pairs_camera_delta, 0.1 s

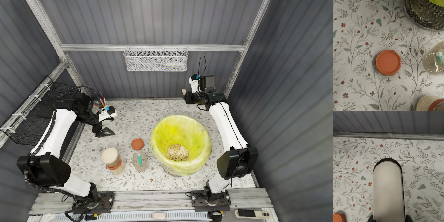R 114 -77 794, -40 -12 91, 92 -2 40, 26. L -290 81 753, 62 37 69, 27 73 -63, 94. Camera 883, 0 -65 -76

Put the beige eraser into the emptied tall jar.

R: position x=-53 y=+10 z=-44 rotation rx=+9.2 ry=+6.2 rz=-22.6 grip=-15 | L: grip=+1
